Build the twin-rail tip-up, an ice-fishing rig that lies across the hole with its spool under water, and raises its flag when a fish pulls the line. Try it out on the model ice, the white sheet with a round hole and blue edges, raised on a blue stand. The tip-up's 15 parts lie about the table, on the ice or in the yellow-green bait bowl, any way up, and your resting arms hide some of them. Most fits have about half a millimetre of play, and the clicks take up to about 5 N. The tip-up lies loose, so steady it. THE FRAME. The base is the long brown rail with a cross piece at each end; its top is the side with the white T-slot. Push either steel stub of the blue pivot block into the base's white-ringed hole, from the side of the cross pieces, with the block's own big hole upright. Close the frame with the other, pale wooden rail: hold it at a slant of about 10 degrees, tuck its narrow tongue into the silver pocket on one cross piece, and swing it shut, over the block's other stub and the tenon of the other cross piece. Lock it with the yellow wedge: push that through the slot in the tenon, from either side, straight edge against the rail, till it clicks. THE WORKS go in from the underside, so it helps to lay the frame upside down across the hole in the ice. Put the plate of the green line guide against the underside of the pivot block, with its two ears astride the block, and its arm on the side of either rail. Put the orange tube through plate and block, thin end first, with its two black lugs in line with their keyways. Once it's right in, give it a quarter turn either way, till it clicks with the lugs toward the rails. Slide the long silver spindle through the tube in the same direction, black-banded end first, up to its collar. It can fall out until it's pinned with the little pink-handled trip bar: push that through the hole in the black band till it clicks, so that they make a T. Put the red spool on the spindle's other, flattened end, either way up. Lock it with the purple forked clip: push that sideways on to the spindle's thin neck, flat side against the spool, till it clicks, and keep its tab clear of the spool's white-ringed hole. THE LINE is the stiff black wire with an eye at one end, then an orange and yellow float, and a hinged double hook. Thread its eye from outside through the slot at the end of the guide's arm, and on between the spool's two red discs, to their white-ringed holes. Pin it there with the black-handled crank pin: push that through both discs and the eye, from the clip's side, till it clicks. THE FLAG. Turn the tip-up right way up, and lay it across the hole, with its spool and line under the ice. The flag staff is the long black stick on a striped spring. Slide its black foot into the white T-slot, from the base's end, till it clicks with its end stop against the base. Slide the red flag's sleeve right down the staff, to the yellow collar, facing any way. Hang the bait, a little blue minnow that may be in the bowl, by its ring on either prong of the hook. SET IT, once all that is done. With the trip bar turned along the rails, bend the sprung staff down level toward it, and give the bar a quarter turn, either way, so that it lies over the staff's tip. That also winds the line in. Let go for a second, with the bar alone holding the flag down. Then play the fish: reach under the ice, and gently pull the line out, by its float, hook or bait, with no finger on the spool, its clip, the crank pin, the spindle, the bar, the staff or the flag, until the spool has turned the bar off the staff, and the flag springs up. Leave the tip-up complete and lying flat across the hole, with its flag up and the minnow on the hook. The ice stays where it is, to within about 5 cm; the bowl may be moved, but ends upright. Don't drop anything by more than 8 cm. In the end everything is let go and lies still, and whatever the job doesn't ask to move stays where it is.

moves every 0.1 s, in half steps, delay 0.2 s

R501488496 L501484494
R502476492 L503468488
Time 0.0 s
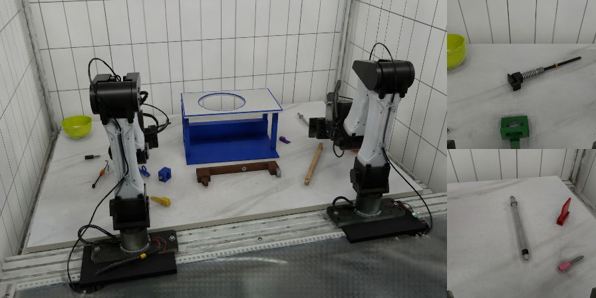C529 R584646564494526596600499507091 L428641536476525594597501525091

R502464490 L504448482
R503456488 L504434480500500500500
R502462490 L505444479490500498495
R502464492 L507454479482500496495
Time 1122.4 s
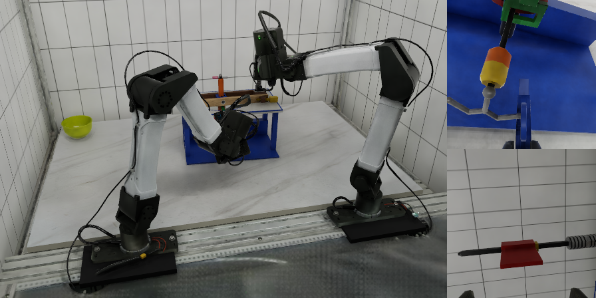C529 R530585554502511599498599489064 L506654532507549587594468511009

L493492503503502495492
L497488503503502495492
L498492502503502495492
L498492502503502495492
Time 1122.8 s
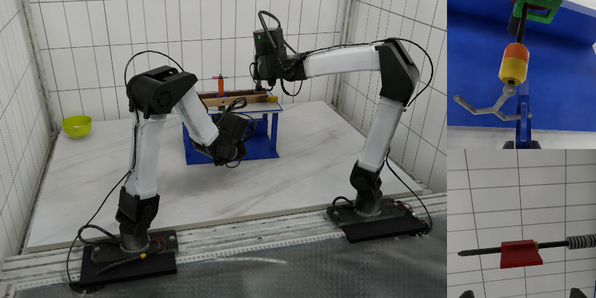C529 R530585554502511599498599489064 L504655532507549587594468510009

L498492502503502495492
L502494502
L503496503
L506496501
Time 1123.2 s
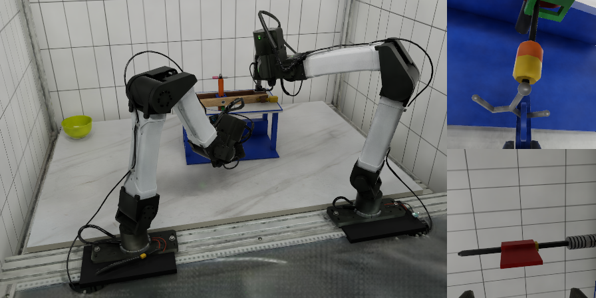C529 R530585554502511599498599489064 L503656532507548587594467510009

L504498501
L504500501
L504500501
hold
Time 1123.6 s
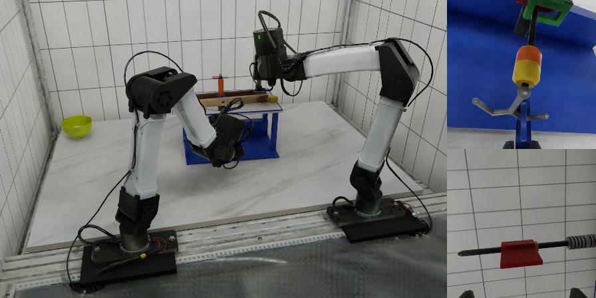C529 R530585554502511599498599489064 L503655532508547588593466510009

hold
hold
hold
hold
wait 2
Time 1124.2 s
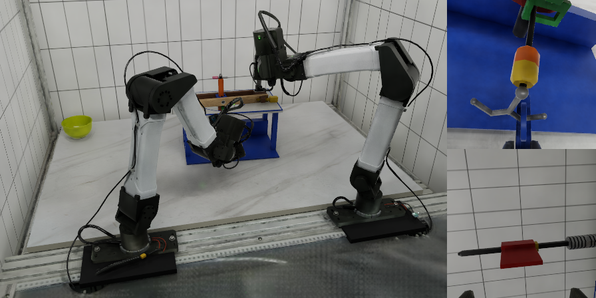C529 R530585554502511599498599489064 L503655532509547588593465509009

hold
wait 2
L500500500500500500526
L500500500500500500526
L500500500500500500519
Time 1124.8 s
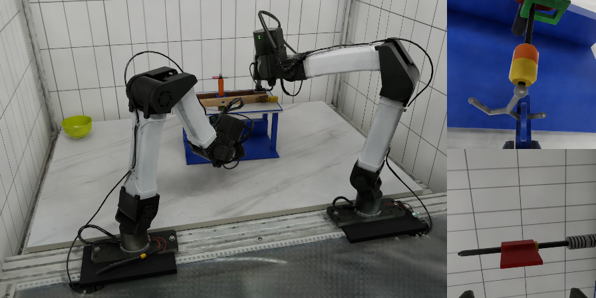C529 R530585554502511599498599489064 L503655532509547588593465509015

hold
hold
hold
hold
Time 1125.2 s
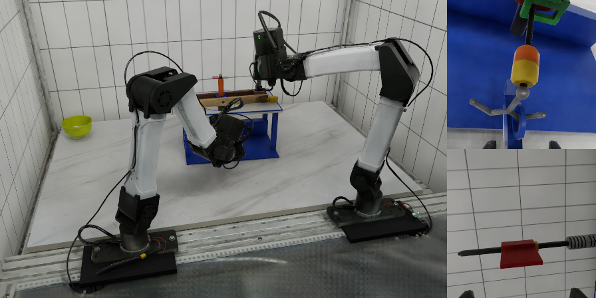C529 R530585554502511599498599489064 L503655532509547588593465509033

hold
L500504500
L500506500
L498500489
L497492479
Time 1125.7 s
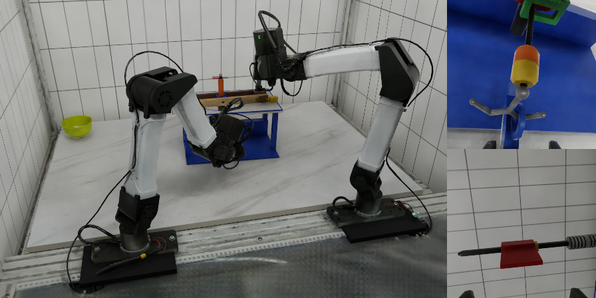C529 R530585554502511599498599489064 L504656532509547588593465509033

L496486470
L499474469
L500466471
L497470477
